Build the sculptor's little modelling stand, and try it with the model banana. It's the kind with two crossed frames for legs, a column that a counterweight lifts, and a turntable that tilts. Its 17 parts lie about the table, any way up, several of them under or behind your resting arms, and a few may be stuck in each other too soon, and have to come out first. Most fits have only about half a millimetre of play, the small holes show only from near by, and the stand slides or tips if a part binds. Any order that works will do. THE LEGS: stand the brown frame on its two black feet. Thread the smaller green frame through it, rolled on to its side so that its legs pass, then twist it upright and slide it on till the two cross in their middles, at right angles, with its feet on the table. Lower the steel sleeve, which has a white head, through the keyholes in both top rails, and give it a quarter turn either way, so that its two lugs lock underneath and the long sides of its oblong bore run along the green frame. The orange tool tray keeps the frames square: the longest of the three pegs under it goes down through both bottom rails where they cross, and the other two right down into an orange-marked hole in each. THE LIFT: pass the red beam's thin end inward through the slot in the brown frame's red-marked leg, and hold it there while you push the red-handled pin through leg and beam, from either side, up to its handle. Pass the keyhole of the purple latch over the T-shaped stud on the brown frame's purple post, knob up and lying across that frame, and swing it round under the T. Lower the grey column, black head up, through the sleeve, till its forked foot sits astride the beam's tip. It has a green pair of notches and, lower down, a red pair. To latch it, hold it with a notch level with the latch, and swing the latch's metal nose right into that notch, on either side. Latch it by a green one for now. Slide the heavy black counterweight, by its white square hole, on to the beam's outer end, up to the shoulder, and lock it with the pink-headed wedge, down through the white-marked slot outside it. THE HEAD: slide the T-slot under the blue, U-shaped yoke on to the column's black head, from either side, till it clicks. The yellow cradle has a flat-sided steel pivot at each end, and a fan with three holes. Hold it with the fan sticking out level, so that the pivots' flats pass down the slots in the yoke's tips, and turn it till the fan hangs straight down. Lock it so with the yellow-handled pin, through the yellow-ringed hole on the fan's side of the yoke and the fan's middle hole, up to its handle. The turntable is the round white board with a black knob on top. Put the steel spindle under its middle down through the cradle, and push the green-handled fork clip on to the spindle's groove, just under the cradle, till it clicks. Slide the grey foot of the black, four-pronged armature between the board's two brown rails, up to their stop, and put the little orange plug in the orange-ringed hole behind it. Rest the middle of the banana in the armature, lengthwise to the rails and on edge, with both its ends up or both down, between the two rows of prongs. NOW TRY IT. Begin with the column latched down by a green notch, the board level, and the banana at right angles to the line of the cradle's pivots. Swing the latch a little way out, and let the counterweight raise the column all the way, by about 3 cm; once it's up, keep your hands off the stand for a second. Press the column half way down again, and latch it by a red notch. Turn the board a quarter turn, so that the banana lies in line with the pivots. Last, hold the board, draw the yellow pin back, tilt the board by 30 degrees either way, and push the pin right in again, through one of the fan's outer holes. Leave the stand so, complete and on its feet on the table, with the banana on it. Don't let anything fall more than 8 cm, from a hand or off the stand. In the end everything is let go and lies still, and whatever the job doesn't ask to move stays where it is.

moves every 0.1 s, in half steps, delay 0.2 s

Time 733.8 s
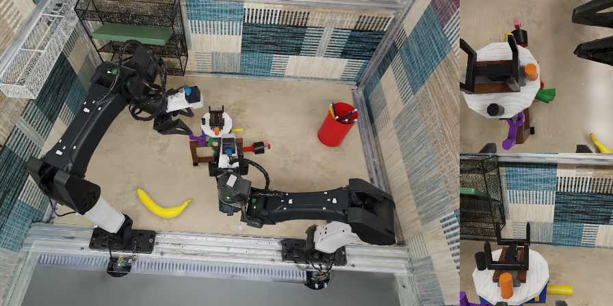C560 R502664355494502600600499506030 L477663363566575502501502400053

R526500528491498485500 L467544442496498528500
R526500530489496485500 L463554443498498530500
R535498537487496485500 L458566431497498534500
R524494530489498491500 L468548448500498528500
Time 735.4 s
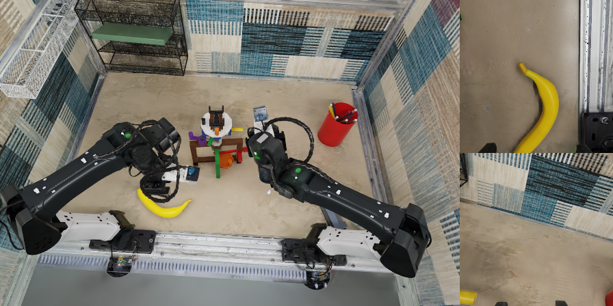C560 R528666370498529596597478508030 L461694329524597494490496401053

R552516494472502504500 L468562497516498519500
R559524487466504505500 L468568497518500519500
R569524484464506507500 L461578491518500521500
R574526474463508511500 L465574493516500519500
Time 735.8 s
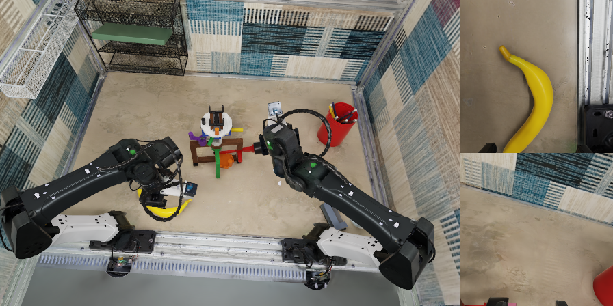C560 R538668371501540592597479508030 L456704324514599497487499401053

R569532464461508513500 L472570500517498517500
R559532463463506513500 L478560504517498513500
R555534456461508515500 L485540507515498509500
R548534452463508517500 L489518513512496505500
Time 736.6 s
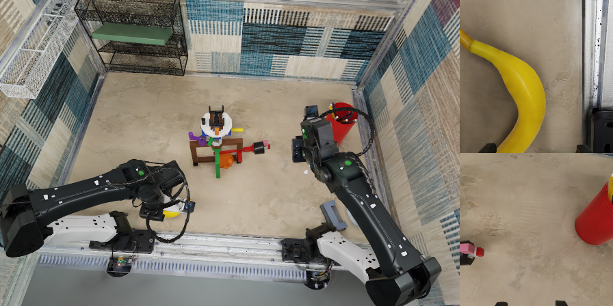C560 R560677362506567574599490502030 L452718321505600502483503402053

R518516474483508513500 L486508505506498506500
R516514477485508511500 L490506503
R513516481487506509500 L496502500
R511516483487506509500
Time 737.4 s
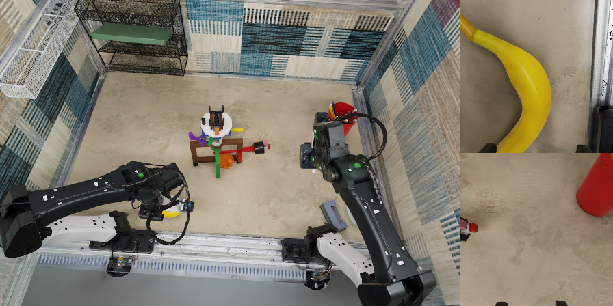C560 R564680356503575566600498498030 L450719322502600506484506401053

R505516490490502503500
R503514492490502503500
R504512494492502503500
R504510494492504503500
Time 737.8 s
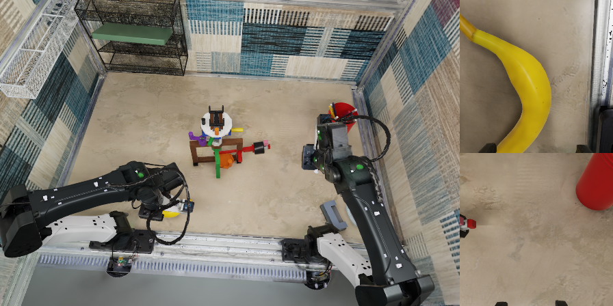C560 R565681355502577564600500497030 L450719322502600506484506401053

R504510496494504500500
R504510496494502500500
R502506498
R502504500
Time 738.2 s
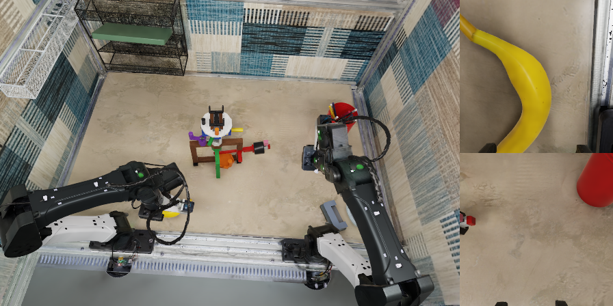C560 R565682355502578563600500497030 L450719322502600506484506401053

hold
hold
hold
hold
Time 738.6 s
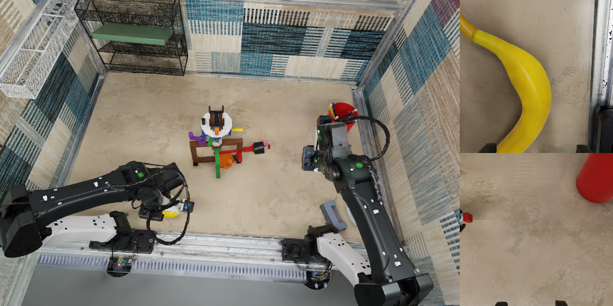C560 R566683354502579561600500496030 L450719322502600506484506401053

L502524502496500500500
L502544504492500501500
L504548506492500501500
L511544509494502496500
L517534511496502494500
L515532511496502494500
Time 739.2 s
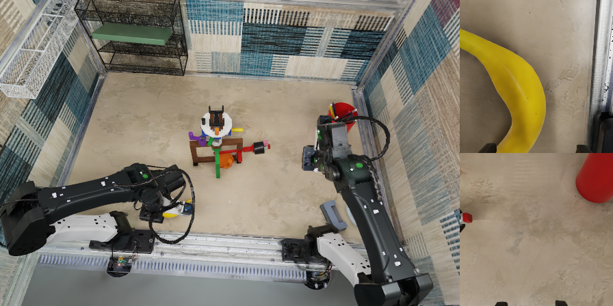C560 R566683354503579561600500496030 L449725322500600502485502401053

L513528509496502496500
L511522507
L508520505
L506520506
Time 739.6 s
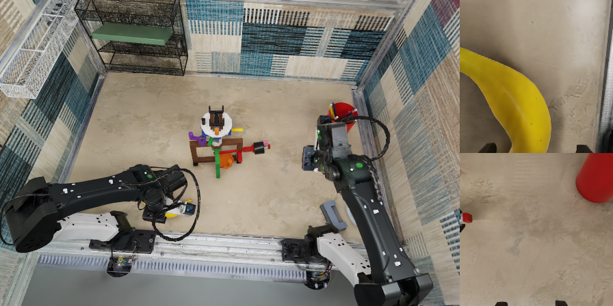C560 R566683354503579561600500496030 L450730322501600500485500401053

L504522504
L504522504
L504516504
L504510506
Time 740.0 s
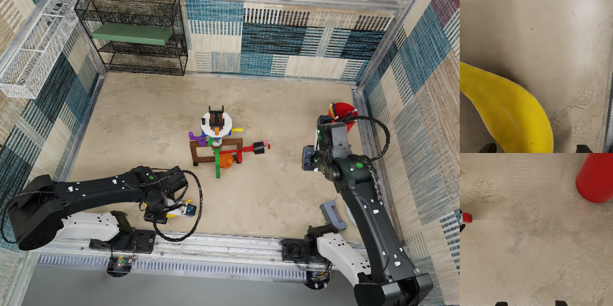C560 R566683354503579561600500496030 L450732322502600500484500401053

L504506504
L502504504
L500504502
L500504500
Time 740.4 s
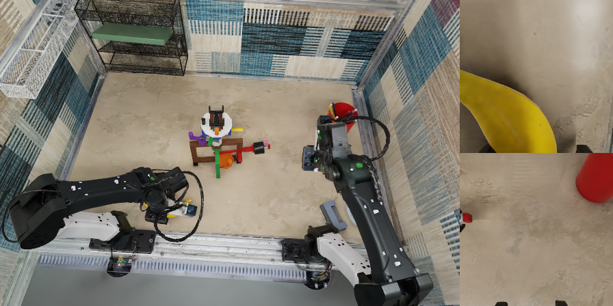C560 R566683354503579561600500496030 L451734323502600500484501401053

hold
hold
L500502500500502500460
L500500500500500500460
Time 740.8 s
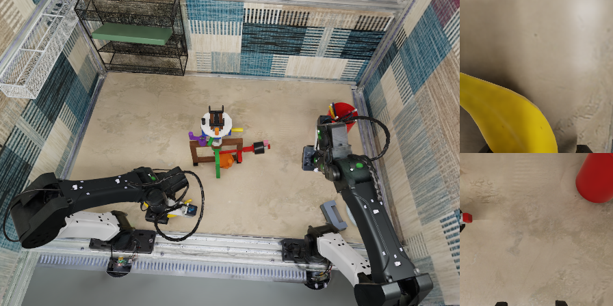C560 R566683354503579561600500496030 L451734323502600500484500401053

L500500500500500500466
L498500500500500500472
L498500500500500500473
L498500500500500500473
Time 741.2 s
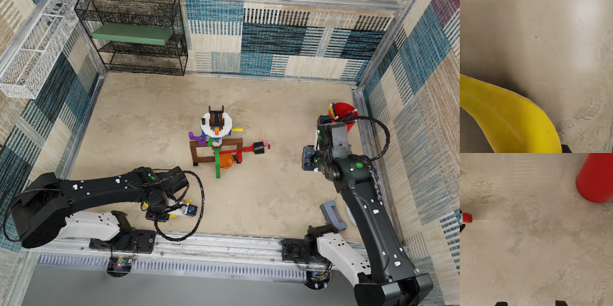C560 R566683354503579561600500496030 L451734323503600500484500401028

hold
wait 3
R477468494508498501515 L500476500
R455436490514496503515 L500450500
R437420491522494504508 L503440508498488496490
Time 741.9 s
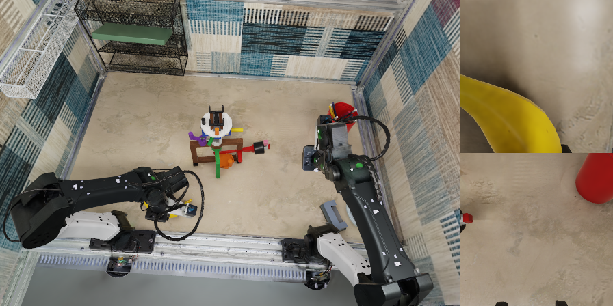C560 R566682355502579562600501496034 L451734323503600499484500401028

R443428493524500504500 L507438515495478492490
R471464494514506501500 L503458512494478494490
R470474504516510503500 L501468508492472495490
R459474515521510506500 L505470510491468493490
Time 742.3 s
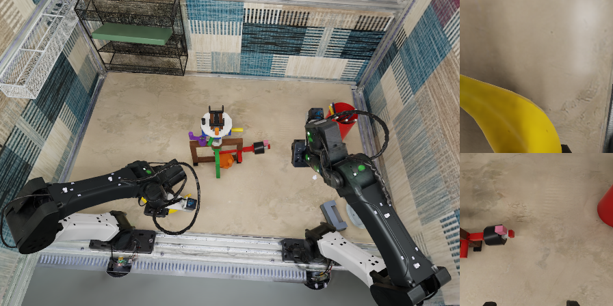C560 R553670354493570571600506505045 L451727325505600499489500401028

R449472520525506508500 L509470515491468493490
R442474527527508512500 L513470517493468491490
R436478531527508514500 L513472517493468491490
R424486530529506516500 L511472515491466491490
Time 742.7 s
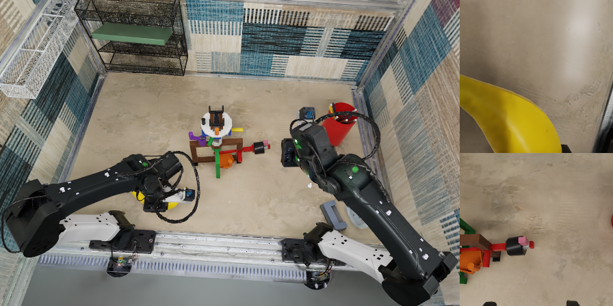C560 R545665354489563577599509507045 L451724327508600496504496400028

R450496524521508510500 L509476511493474493490
R447500520521510512500 L511476513493474493490
R441498519523510516500 L511474515491470493490
R425506516523506516500 L512470519491466491490
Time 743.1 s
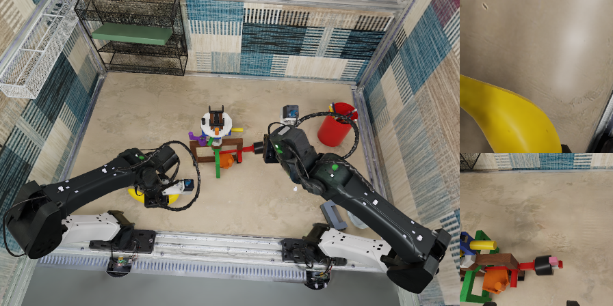C560 R533663358484554583598515509045 L451722329512599495518492402028

R421514514522508518500 L514468521491464491490
R421512510522508522500 L514468519491462489490
R430510506522508522500 L513472517491464491490
R430510500520508524500 L512470519491462491490
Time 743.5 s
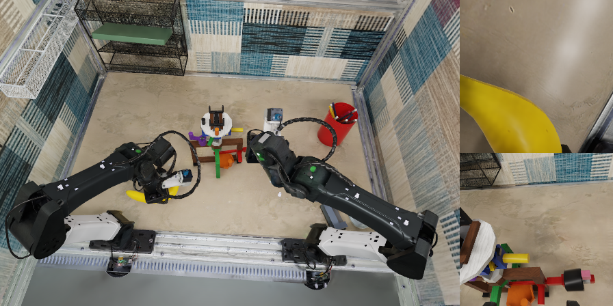C560 R521665359479545587597522511045 L452719331517598493533488406028

R427512496520508528500 L514468521489462489490
R437514493518508525500 L512470521491464489490
R439520487516508527500 L514470521491464489490
R436520481514508529500 L514468521489462489490
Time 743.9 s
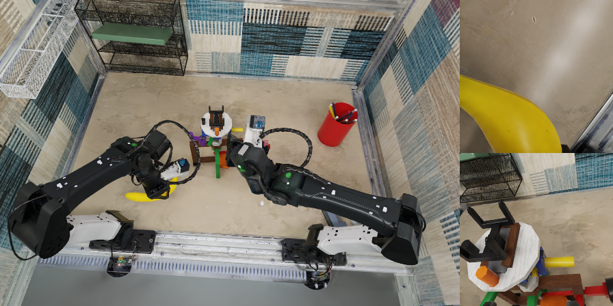C560 R507667359474535590594532514045 L452716334522597493548483414028

R444518480512508527500 L514470519491466491490
R444524476512508527500 L514468521491462491490
R446526472510508529500 L514468521491460489490
R454526472510508527500 L512470523491464489490
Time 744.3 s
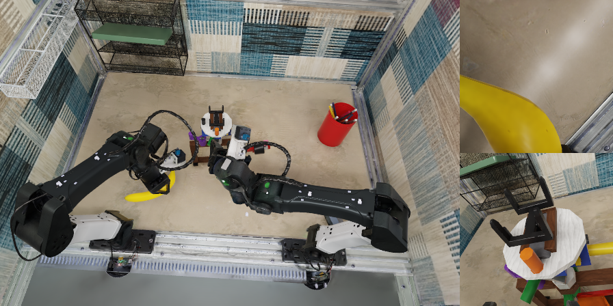C560 R496670356470527592589543516045 L453713336527596493562477425028

R453530468508506529500 L512470523491462489490
R453530464507506532500 L514468523491462489490
R457528463504506530500 L514468521491466491490
R454534457504504530500 L514468523491464489490
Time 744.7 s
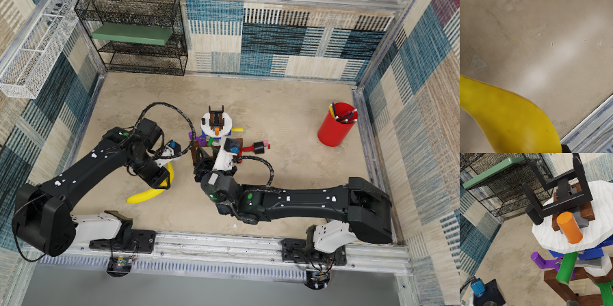C560 R486674351467519593582554518045 L453710339532595494573471438028

R456534455503504532500 L512468525491462489490
R458536455502504530500 L510470523491464489490
R458538451501504532500 L512466527491458489490
R458536449499504534500 L515462531489454487490
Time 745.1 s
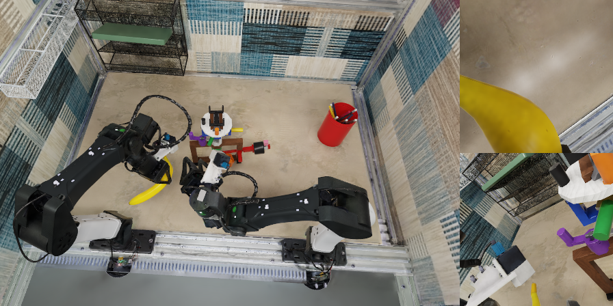C560 R476679345464512592573565520045 L454707341537593496581466452028

R458532447497502534500 L515458535489450485490
R456526449497502534500 L513458537489446485490
R460524451497502534500 L513458535489446485490
R464526453496502530500 L515460535489448485490
